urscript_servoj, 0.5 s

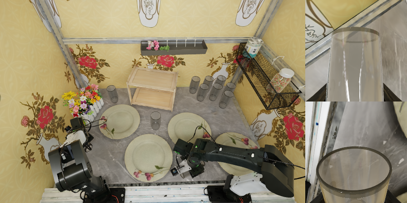R joints 58 80 47 -57 1 -56, 114 -129 46, 0 -1 -100, 92 40 -1, 65. L joints 26 88 44 -24 -14 -27, 268 482 37, 22 39 -89, 83 -55 -3, 65. Camera -125 61 887, 64 0 -77, -2 -100 -1
servoj([1.0184, 1.4016, 0.8153, -0.9919, 0.0101, -0.9763]) # right
rq_move(72) # right
servoj([0.4472, 1.5313, 0.7671, -0.4182, -0.2447, -0.4795]) # left
rq_move(72) # left

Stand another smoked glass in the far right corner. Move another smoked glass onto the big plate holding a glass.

servoj([1.0190, 1.3698, 0.8385, -1.0391, 0.0101, -0.9758]) # right
rq_move(188) # right
servoj([0.4479, 1.4864, 0.7990, -0.4539, -0.2443, -0.4791]) # left
rq_move(186) # left
